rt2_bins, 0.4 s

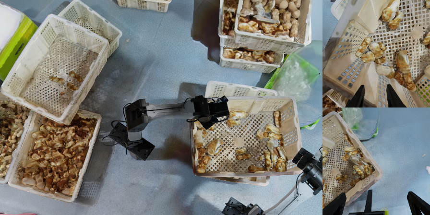R 279 -362 679, 46 -2 -89, -3 -100 1, 94. L 244 73 528, 22 -7 -97, -33 -95 -1, 35. Camera -241 -17 2209, 24 16 -96, 56 -83 0

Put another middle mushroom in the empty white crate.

0 128 128 128 128 128 128 0 127 81 120 129 129 100 164
